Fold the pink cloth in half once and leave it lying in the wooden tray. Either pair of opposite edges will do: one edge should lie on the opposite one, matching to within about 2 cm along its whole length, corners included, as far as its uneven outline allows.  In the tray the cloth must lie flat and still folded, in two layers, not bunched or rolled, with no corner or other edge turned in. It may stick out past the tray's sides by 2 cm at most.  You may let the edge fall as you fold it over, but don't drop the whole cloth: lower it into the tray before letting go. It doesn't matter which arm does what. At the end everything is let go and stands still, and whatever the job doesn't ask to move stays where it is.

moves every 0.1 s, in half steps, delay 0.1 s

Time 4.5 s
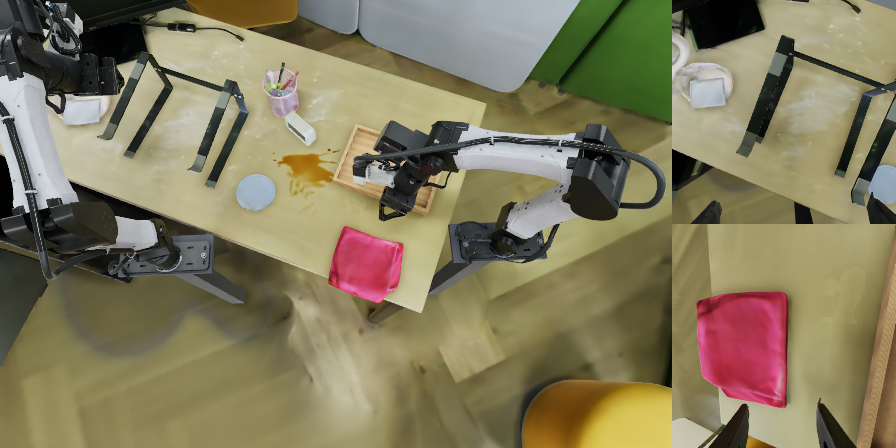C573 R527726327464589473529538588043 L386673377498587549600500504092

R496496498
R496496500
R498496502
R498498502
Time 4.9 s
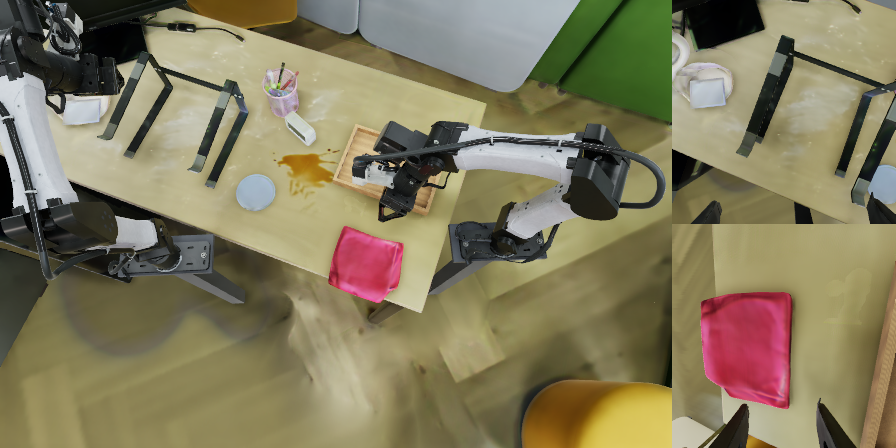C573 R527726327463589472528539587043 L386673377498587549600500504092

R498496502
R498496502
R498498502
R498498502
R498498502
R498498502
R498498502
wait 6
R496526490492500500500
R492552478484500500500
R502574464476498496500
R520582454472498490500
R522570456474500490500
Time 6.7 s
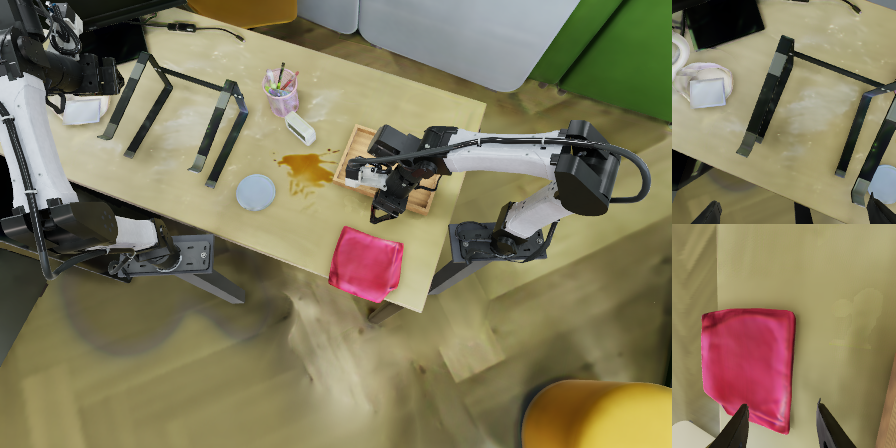C573 R522732326460586468526544586043 L386673377498587549600500504092

R520546464480500492500
R520540468482500492500
R520540470484500492500
R522542470484500490500
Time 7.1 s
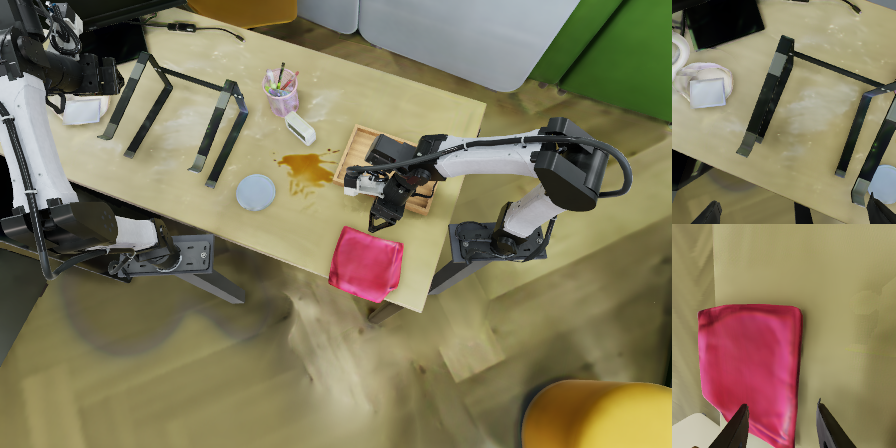C573 R521737323459583462525550583043 L386673377498587549600500504092

R524540472484500490500
R522536474486500492500
R524534474486500492500
R524534474486500490500
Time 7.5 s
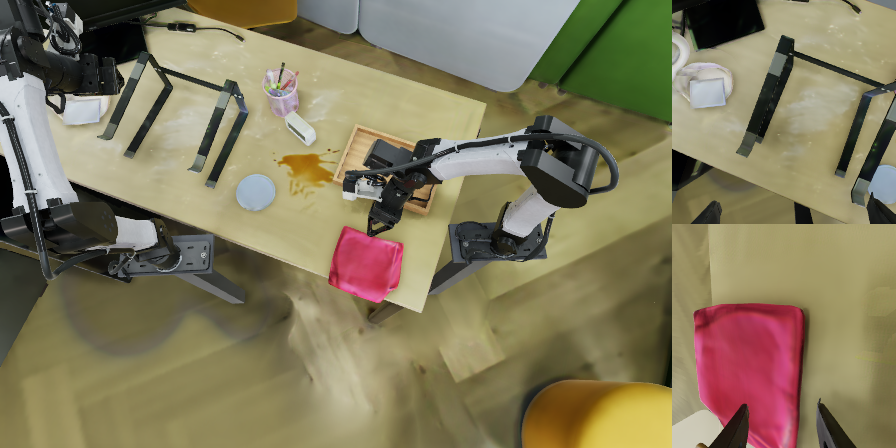C573 R521741322460582459525553581043 L386673377498587549600500504092

R524532474486500490500
R524528478488502492500
R526522480490502492500
R526518482492502492500
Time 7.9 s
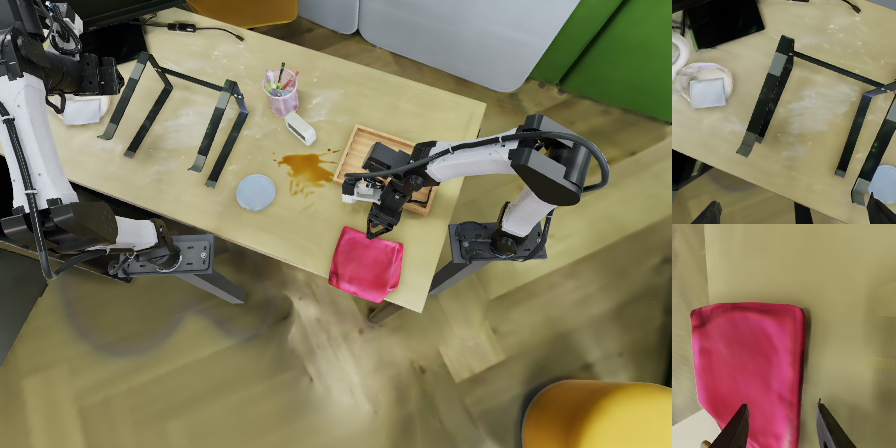C573 R521743320460580456525556579043 L386673377498587549600500504092

R526518482494500492500
R526518484494500492500
R524516484494500492500
R518512488494500494500
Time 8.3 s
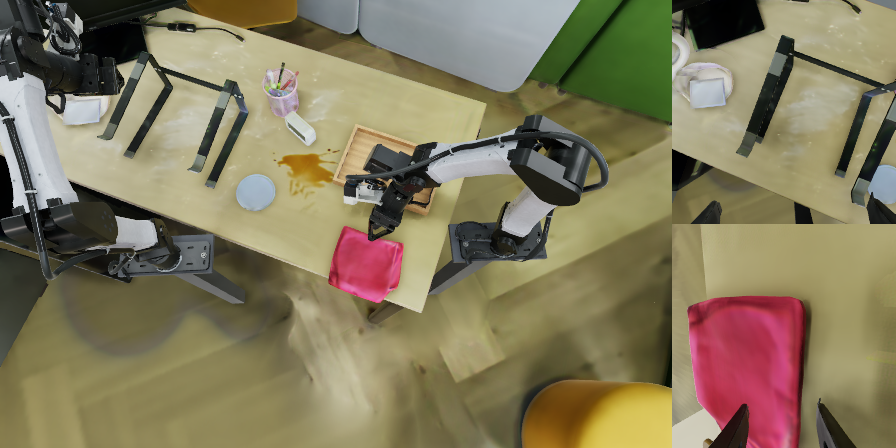C573 R522745319461580455526556579043 L386673377498587549600500504092

R510506492
R506504494
R504502498
R504502498
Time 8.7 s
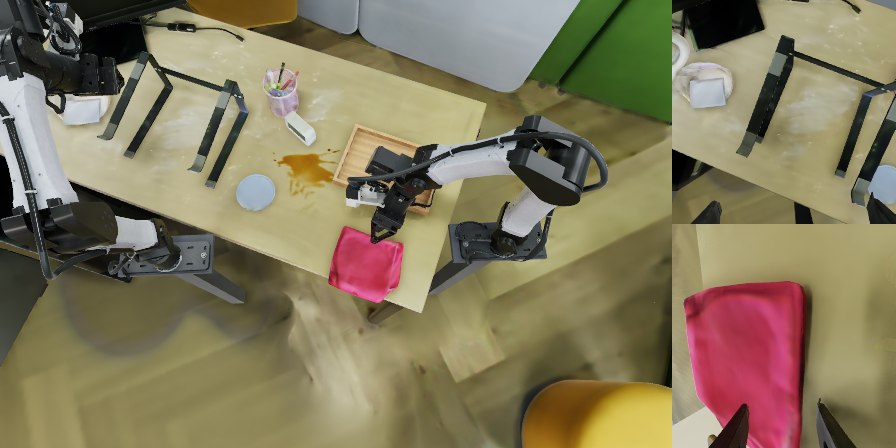C573 R524745318462580454526558577043 L386673377498587549600500504092

hold
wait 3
R500500500500500498460
R500500500500500498460
R498500502502500500482
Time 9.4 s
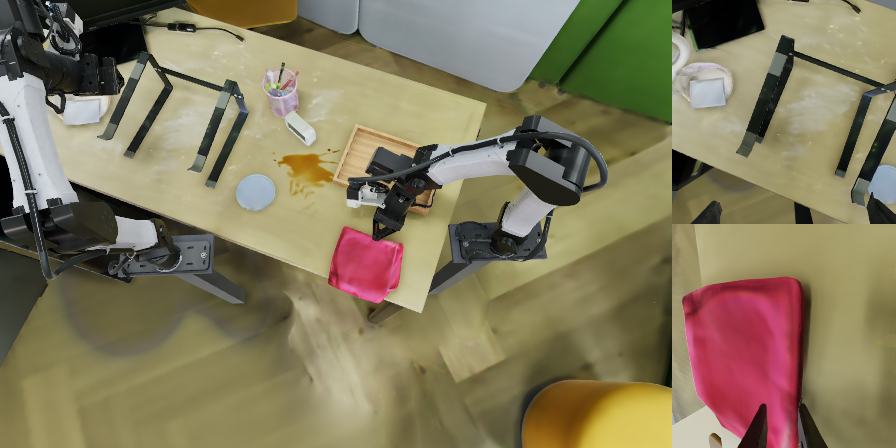C573 R524746318463580453527558577014 L386673377498587549600500504092

R498498502502500500492
R498498502502500500492
R498500502502500500492
hold
R498498502
R498498504
R498500504
R496498504
R498498504
R498498504
R496498504
R496498504
R496498502
R496498502
R498498502
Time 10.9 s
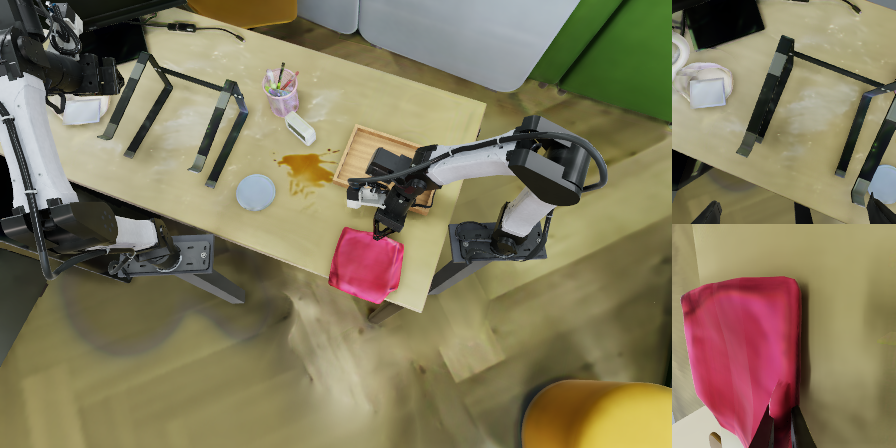C573 R524746318463580453527557577009 L386673377498587549600500504092

R498498502
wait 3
R502468510514502496492
R504438520530502490492
R500416538542502492492
R492410556550502496492
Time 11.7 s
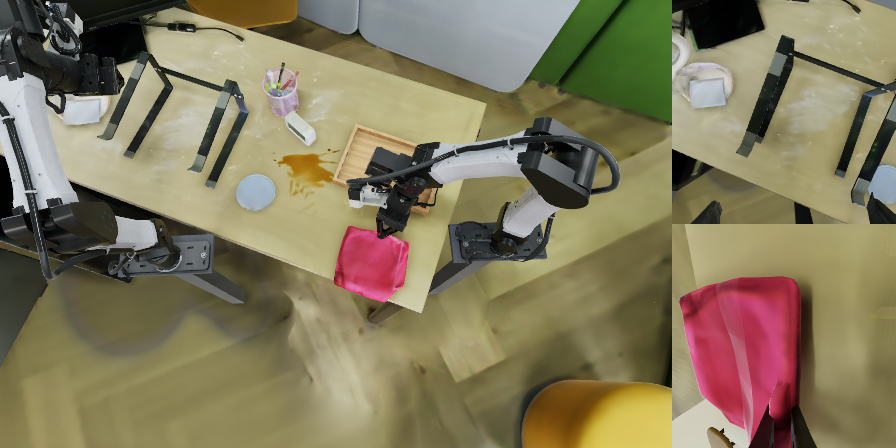C573 R527741319470586459531549581009 L386673377498587549600500504092

R500424578548504494492
R508436594546504492492
R508450602540502494492
R510456606538502496492
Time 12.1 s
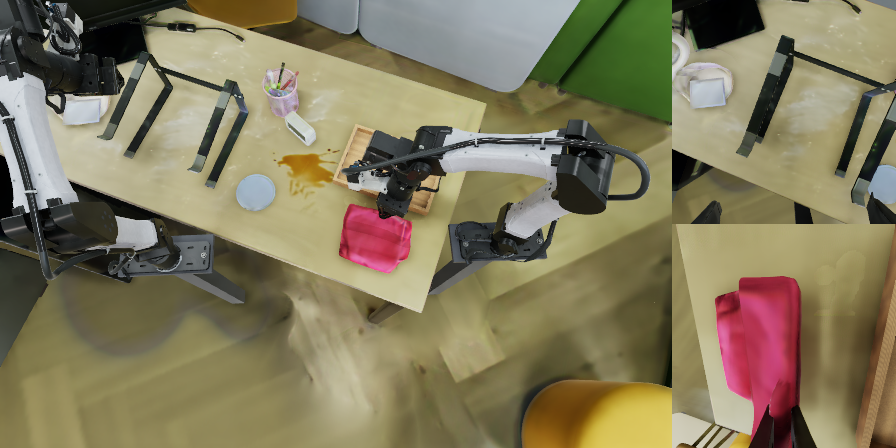C573 R527728329475595480535528589009 L386673377498587549600500504092

R510466592532500496492
R516480588526498496492
R520492592518496496492
R522502584514496494492
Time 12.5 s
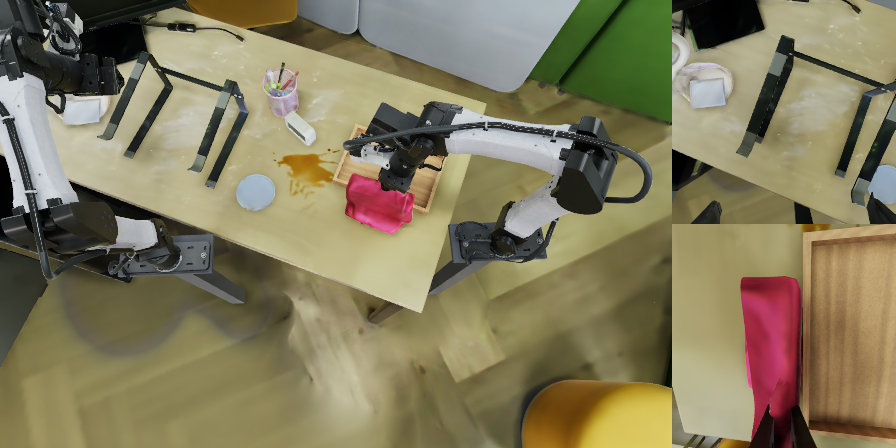C573 R529722343476597495538514591009 L386673377498587549600500504092

R522514580508494496492
R524520578504492498492
R524522574502492500492
R522526574506490500492
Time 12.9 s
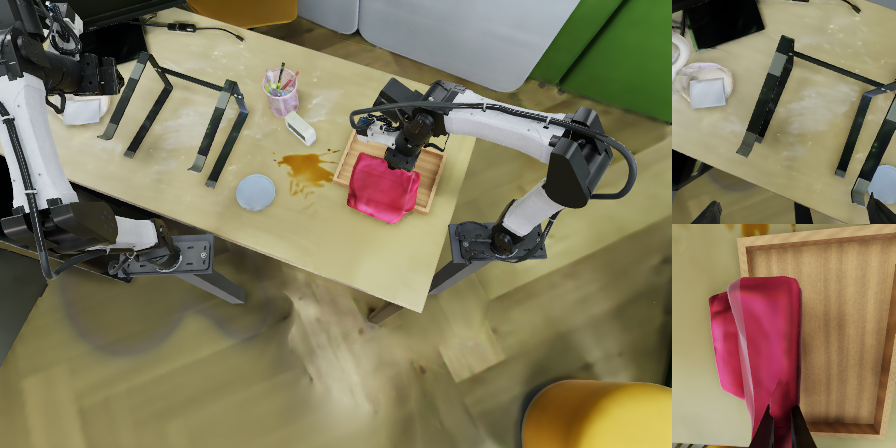C573 R533725357480598499540509591009 L386673377498587549600500504092

R518528572508490502492
R518530568508490500492
R514522548504492500492
R514514542504492500492
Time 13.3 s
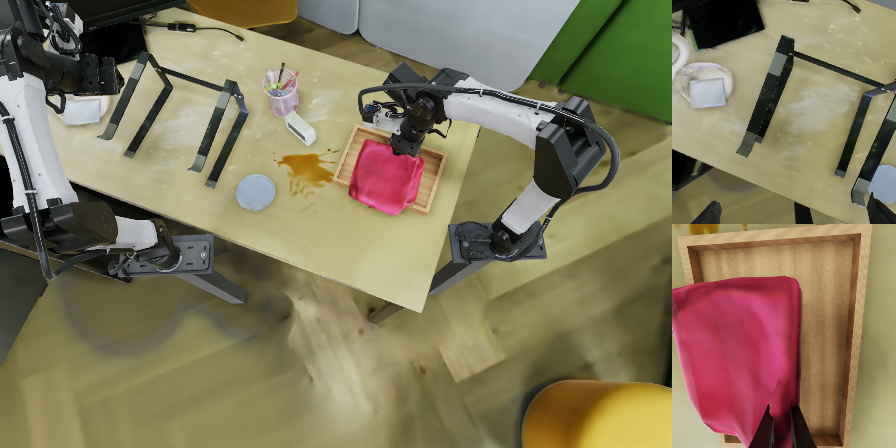C573 R537729367480598502539506592009 L386673377498587549600500504092

R510508542506494500492
R510506544508496500492
R510508540506496500492
R510508534506496500492
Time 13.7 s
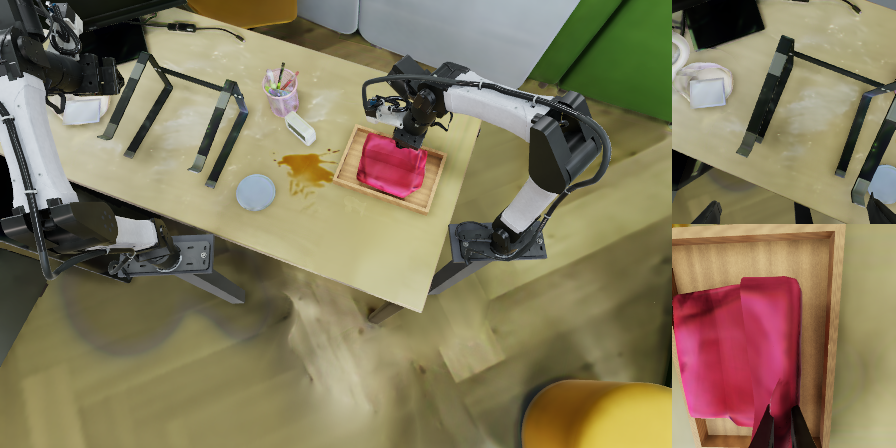C573 R539730372481598504538504593009 L386673377498587549600500504092

R508506532
R506506528
R506506528
R506506526504498502492
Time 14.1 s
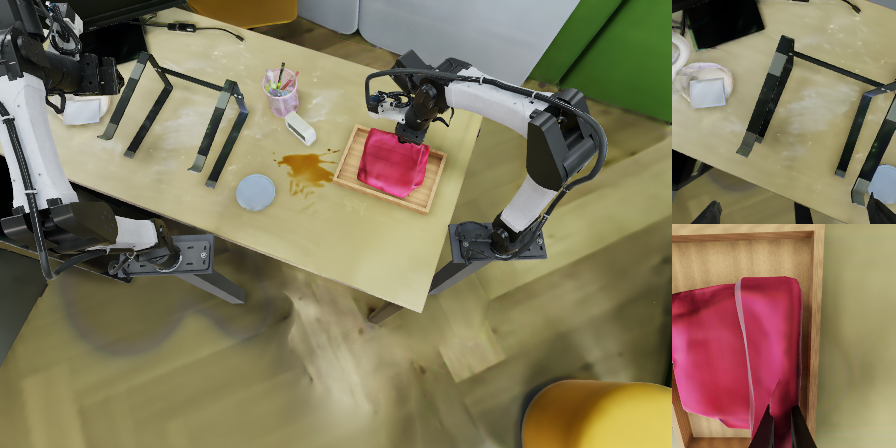C573 R540731376482598505537502593009 L386673377498587549600500504092

R504506524
R502506518
R502506514
R500504512
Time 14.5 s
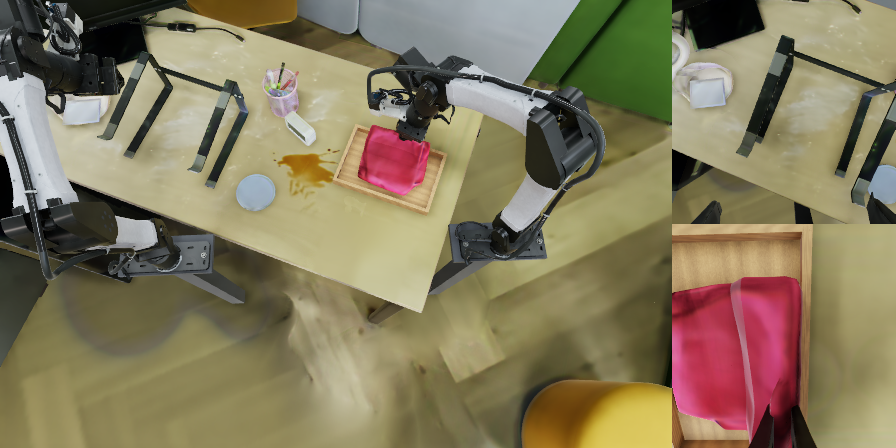C573 R541731378482598506537501593009 L386673377498587549600500504092

R500504512
R500504512
R500504512
R500502508
R500502504
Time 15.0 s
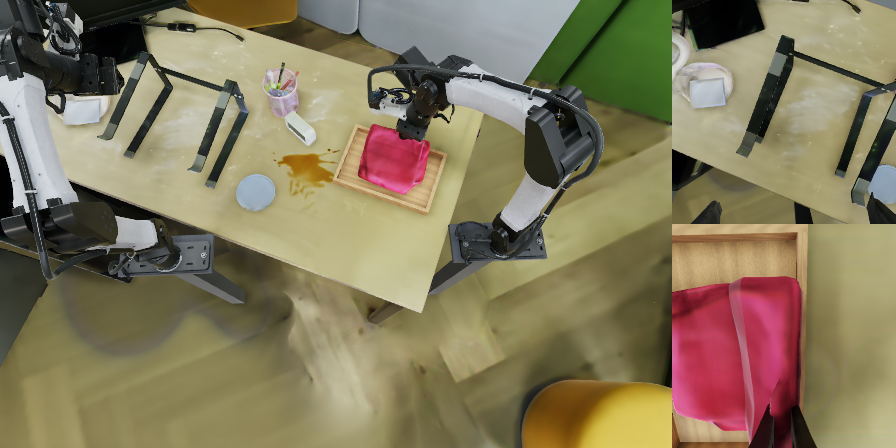C573 R541732379482598507537501593009 L386673377498587549600500504092

hold
hold
hold
hold
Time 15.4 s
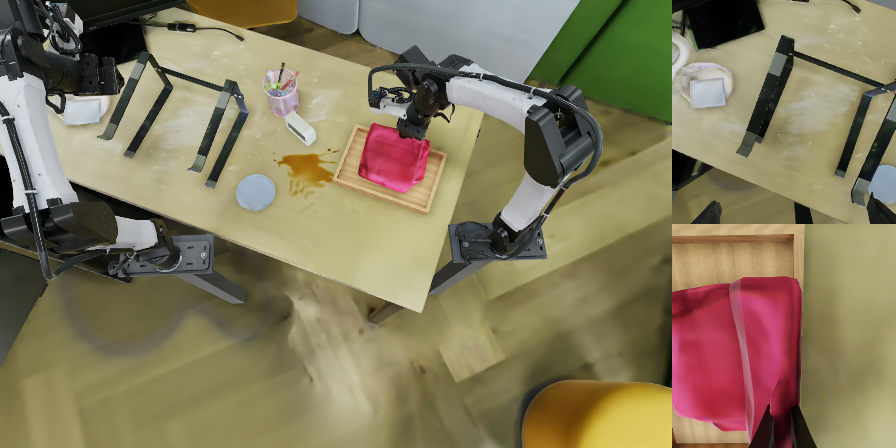C573 R541732380481598507536500593009 L386673377498587549600500504092

hold
R492500480514498494492
R484498460528498488492
R486500438538498482492
R494494430542502478492
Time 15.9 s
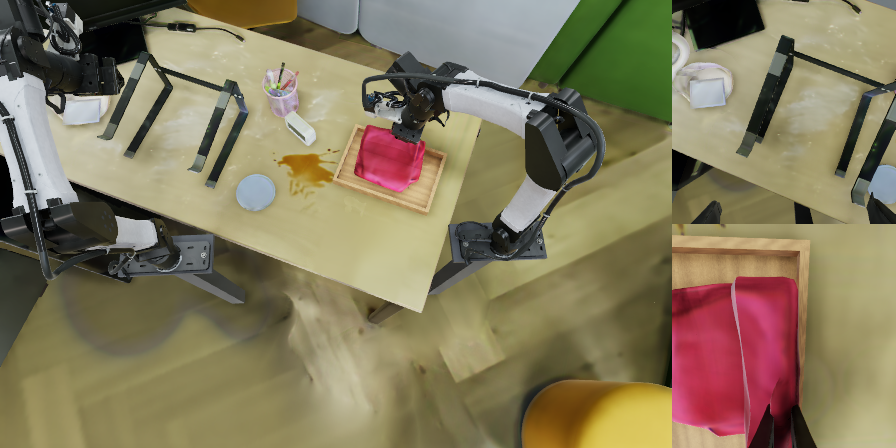C573 R537732377482597515533492594009 L386673377498587549600500504092

R502494442548508478492
R508496450550510478492
R510498454554512480492
R512498460556514480492
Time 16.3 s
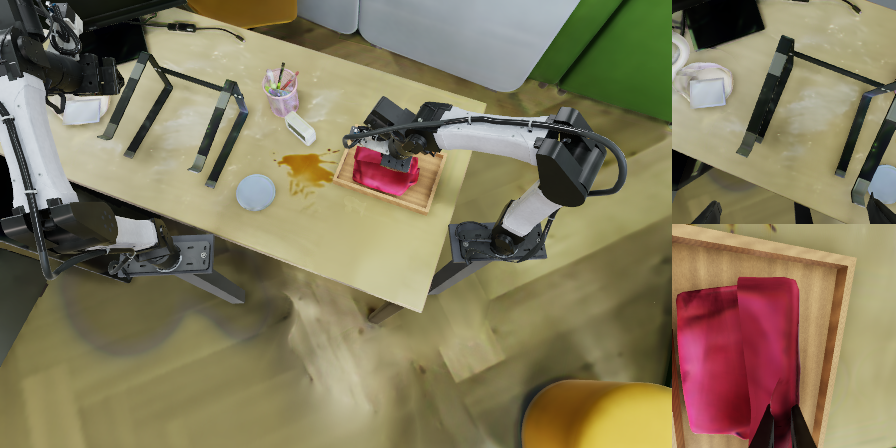C573 R533732365489593534526469592009 L386673377498587549600500504092

R512498464558516482492
R512502466558516484492
R514514470558516484492
R518522474554514482492
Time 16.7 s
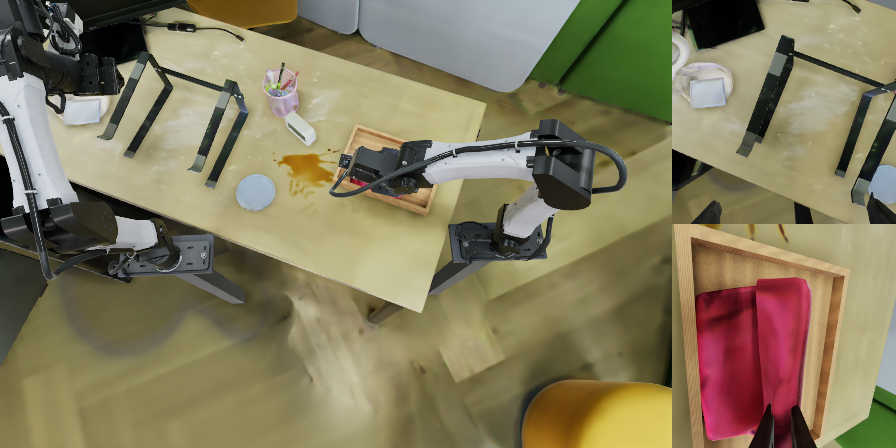C573 R529732357496582557523445580009 L386673377498587549600500504092

R524522482542512486492
R524522488534512490492
R522514494532510492492
R520512492528506494492
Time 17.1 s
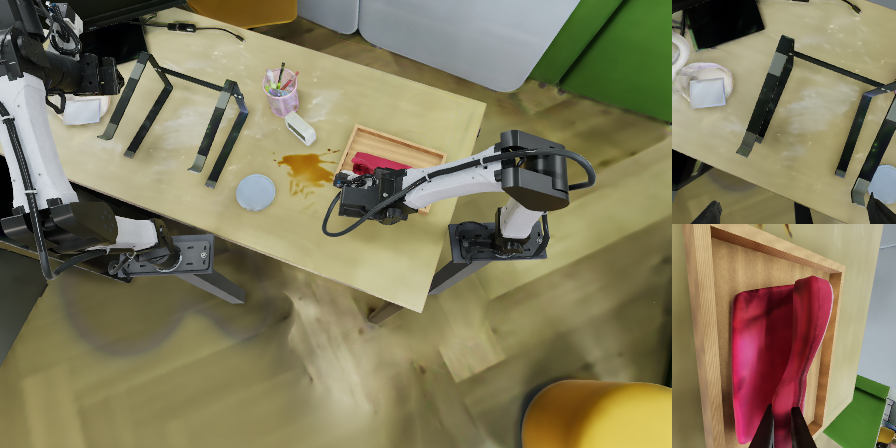C573 R528736353503571571521430569009 L386673377498587549600500504092

R516508494526504496492
R514504496524504496492
R514506494524502494492
R510506494522502496492
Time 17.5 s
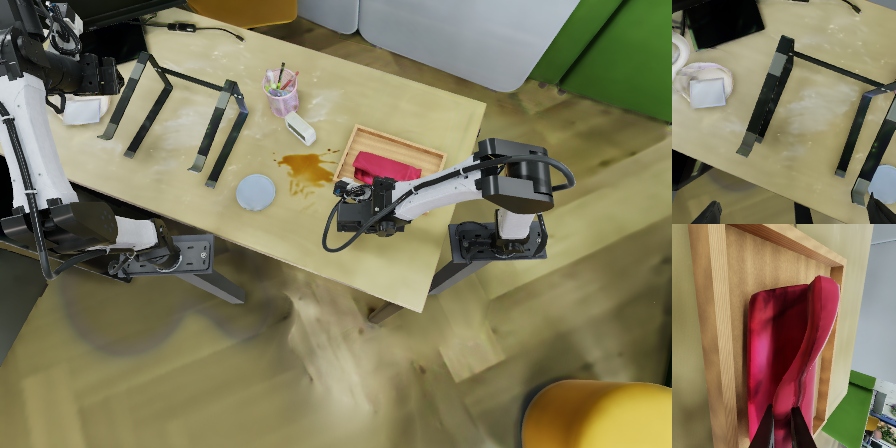C573 R529739351507565576520424562009 L386673377498587549600500504092

R504498494520500500492
R504492498516500500492
R504488500514500502492
R502488502512500502492
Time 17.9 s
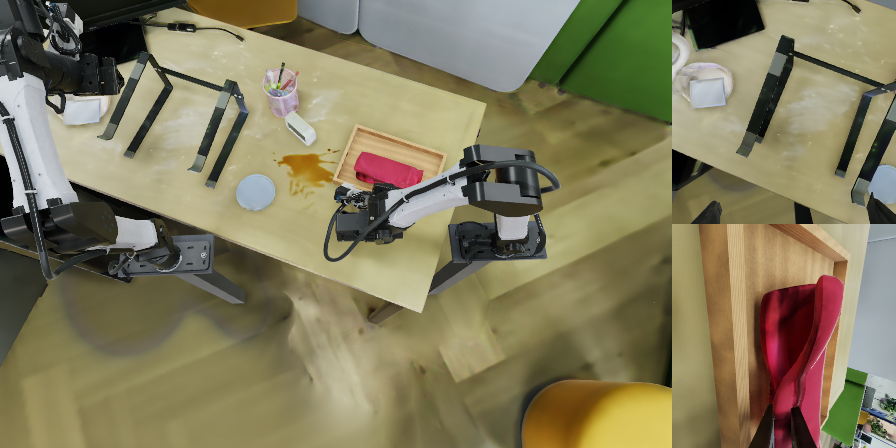C573 R530741350509561579518421559009 L386673377498587549600500504092

R502488502512500500492
R502488500512498500492
R502488500510498500492
R500490500508498502492
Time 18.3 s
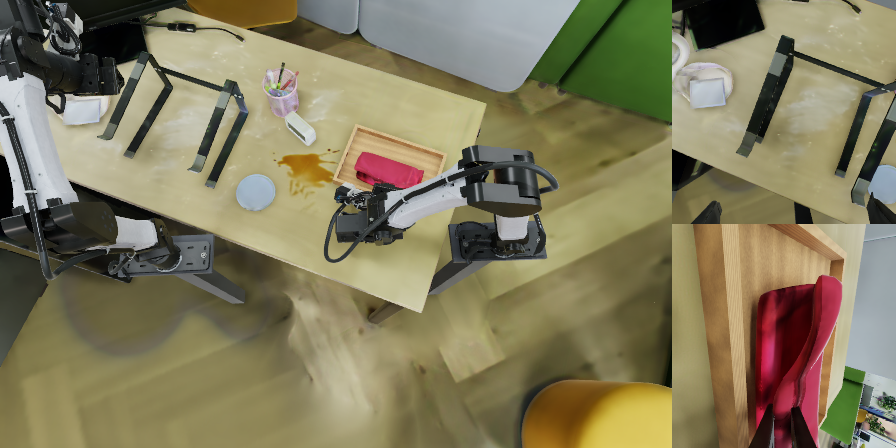C573 R530741350509559580519420557009 L386673377498587549600500504092

R502492502506500500492
R504496502
hold
hold
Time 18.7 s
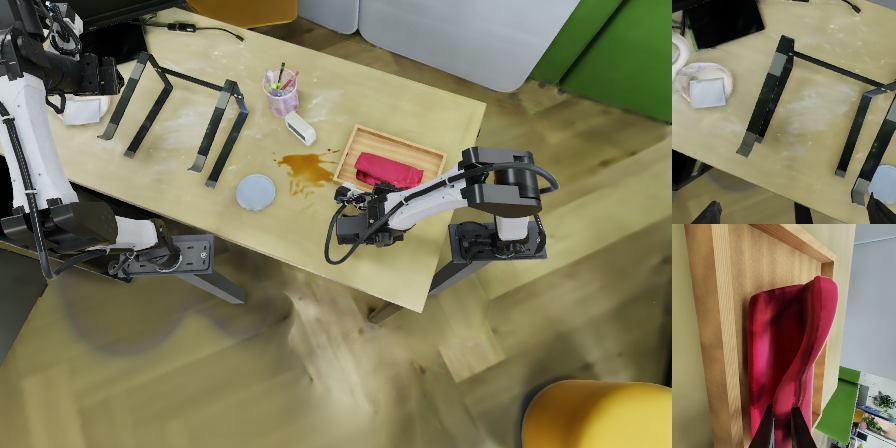C573 R530740351508557582519418555009 L386673377498587549600500504092

hold
hold
hold
hold
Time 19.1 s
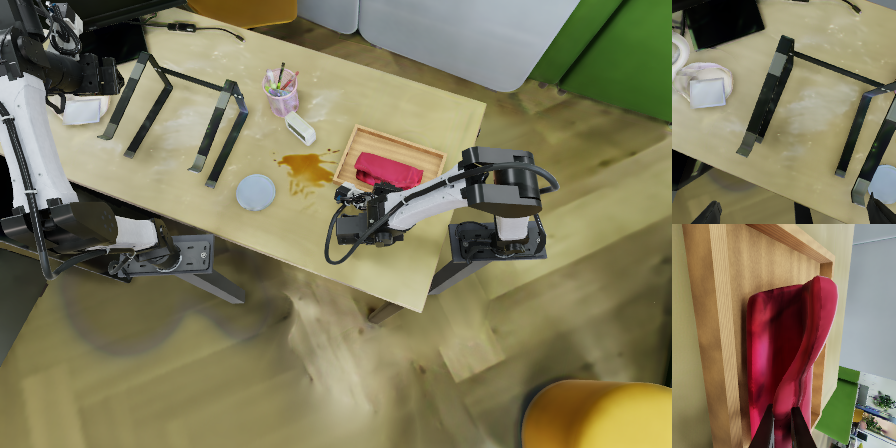C573 R530740351508556582519418554009 L386673377498587549600500504092

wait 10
R502502498500500500514
R502502498500500500512
R502502500500500500509
hold
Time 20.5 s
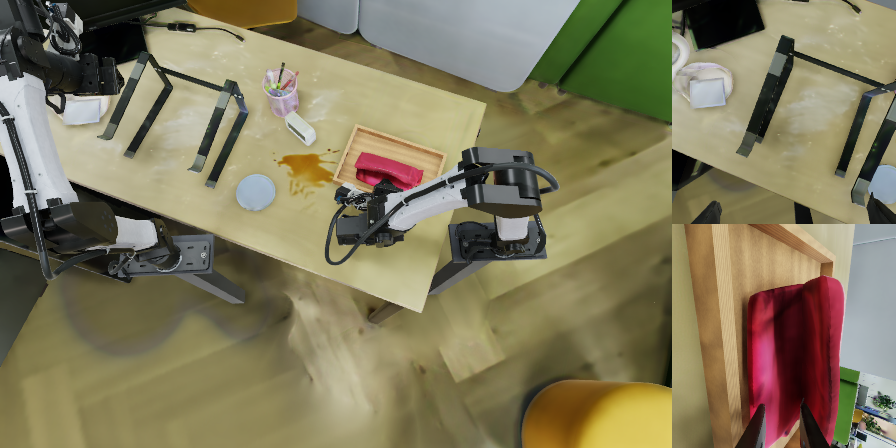C573 R530740350508556582519418554021 L386673377498587549600500504092

hold
hold
R494486484
R488472468
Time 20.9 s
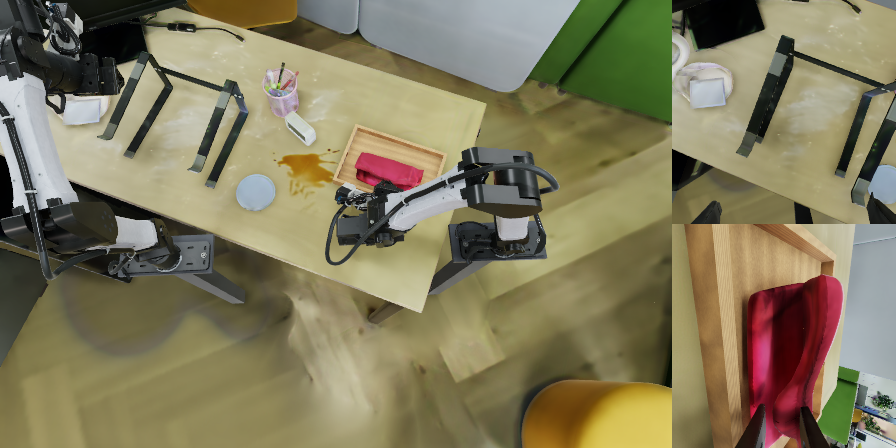C573 R531740350509556582518418554021 L386673377498587549600500504092

R474456458486500510513
R460444458472504524513
R466434460460506528518
R464422458454504530512
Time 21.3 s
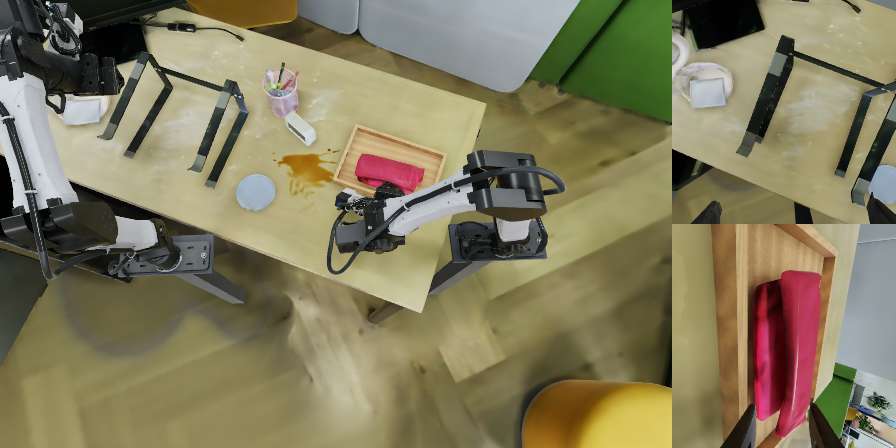C573 R530735345510561579515421559036 L386673377498587549600500504092

R466420456450502530516
R468424456448500526511
R476448468462500518506
R480468482476500512500
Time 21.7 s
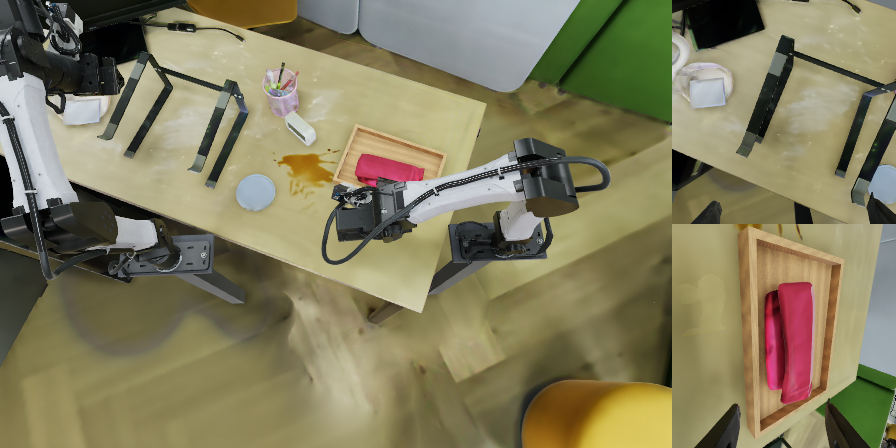C573 R527724339502577563525438574055 L386673377498587549600500504092

R488482490486498506500
R488482496492498506500
R486480500494500508500
R486478502496500508500
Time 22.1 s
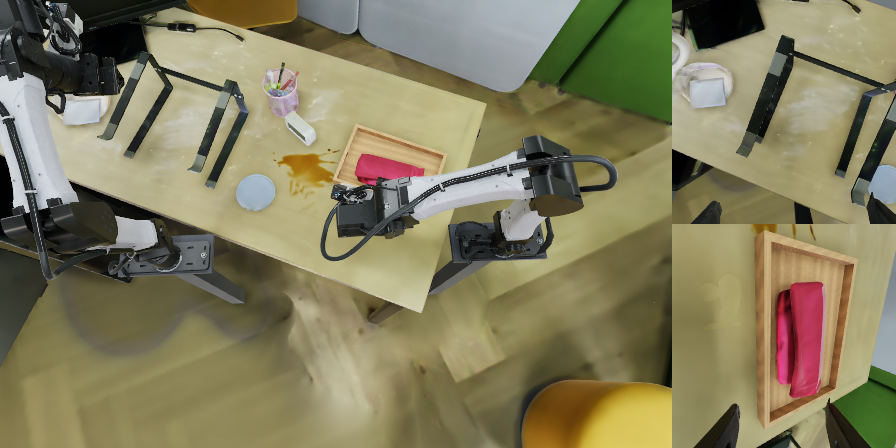C573 R526723337502581558525443578055 L386673377498587549600500504092

R490480502496500508500
R494486502498500506500
R496490502
R498496500
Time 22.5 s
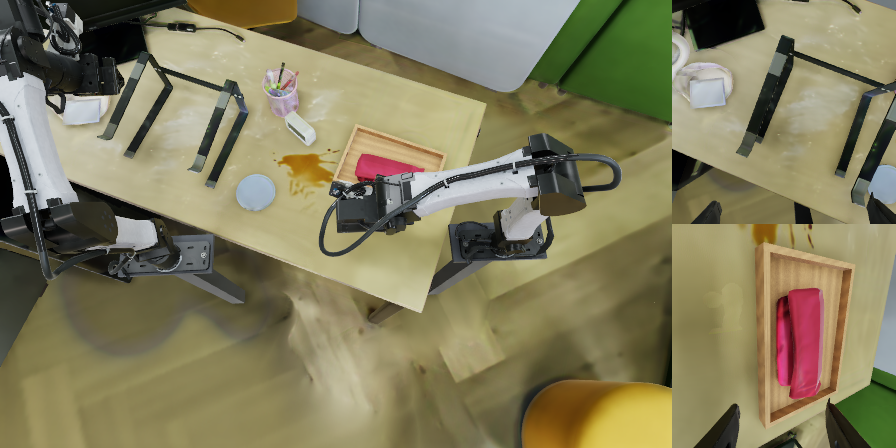C573 R525721337499582557527446579055 L386673377498587549600500504092

hold
hold
hold
hold
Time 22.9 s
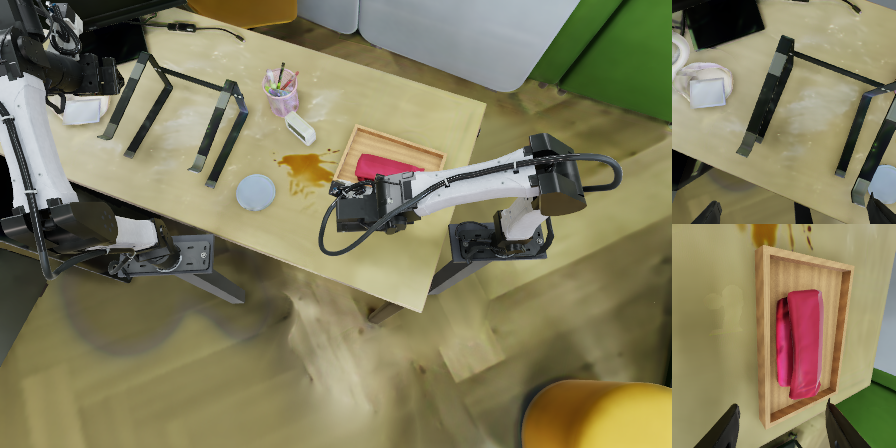C573 R525721337499582557527446579055 L386673377498587549600500504092

hold
hold
hold
hold
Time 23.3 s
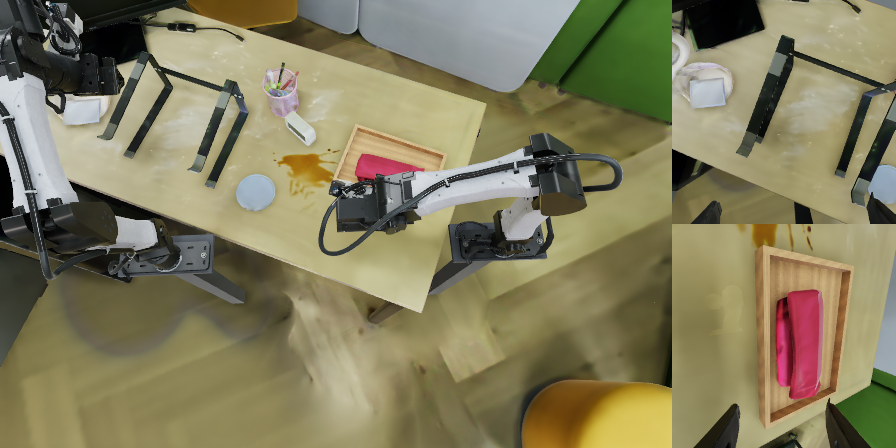C573 R525721337499582557527446579055 L386673377498587549600500504092

hold
hold
hold
hold
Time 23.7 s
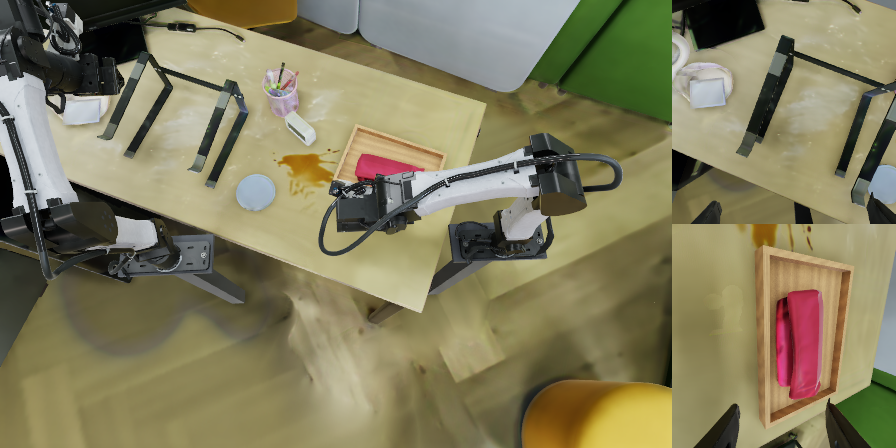C573 R525721337499582557527446579055 L386673377498587549600500504092

done
